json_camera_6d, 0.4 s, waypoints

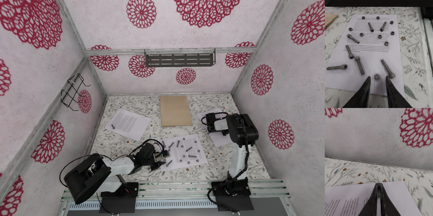R 499 133 954, 96 -2 28, 20 76 -62, 7. L 8 324 837, 72 25 65, 26 77 -58, 33. Camera 880, -1 -63 -77
{"right": {"position": [0.499, 0.133, 0.954], "rotation": [0.198, -0.654, -0.731, 0.195, 0.757, -0.624], "gripper": 0.007}, "left": {"position": [0.008, 0.324, 0.837], "rotation": [0.646, -0.584, -0.492, 0.257, 0.773, -0.580], "gripper": 0.033}}

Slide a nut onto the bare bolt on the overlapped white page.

{"right": {"position": [0.499, 0.133, 0.954], "rotation": [0.198, -0.654, -0.730, 0.196, 0.757, -0.624], "gripper": 0.000}, "left": {"position": [0.009, 0.324, 0.842], "rotation": [0.664, -0.581, -0.471, 0.234, 0.760, -0.607], "gripper": 0.033}}
